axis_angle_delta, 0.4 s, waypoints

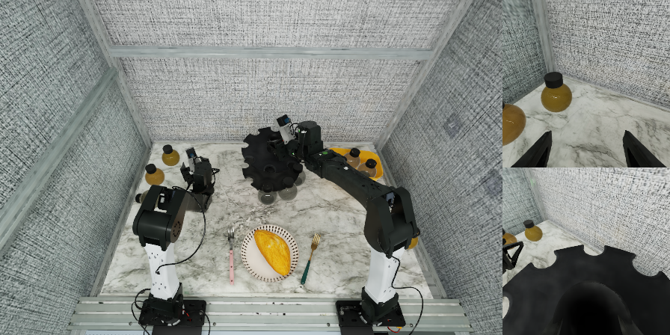R 519 -18 252, 70 61 -39, 65 -76 -1, 38. L 515 303 137, 89 43 -18, 44 -90 4, 68. Camera -126 66 888, 63 0 -77, 0 -100 0

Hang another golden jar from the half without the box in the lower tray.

right gripper: 3.2
left position: 8.5 11.7 -0.6; rotation: 0.14 0.16 0.98 10.6; gripper: 6.8
